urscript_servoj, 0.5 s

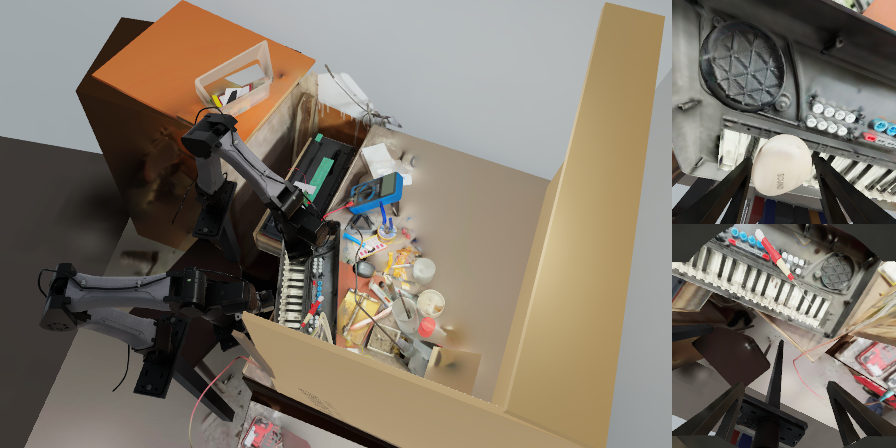R joints 14 66 57 -67 -3 -15, 213 -161 239, 21 12 -97, 50 -87 0, 92. L joints -24 100 64 -49 -1 -49, 292 113 131, 7 1 -100, 43 -90 2, 67. Camera 504 -511 1355, -9 51 -86, 99 17 0
servoj([0.2419, 1.1498, 0.9936, -1.1668, -0.0576, -0.2647]) # right
rq_move(1) # right
servoj([-0.4148, 1.7512, 1.1108, -0.8608, -0.0247, -0.8524]) # left
rq_move(68) # left

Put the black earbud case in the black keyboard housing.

rq_move(0) # right
servoj([-0.4302, 1.7047, 1.2255, -0.9622, -0.0711, -0.8009]) # left
rq_move(66) # left
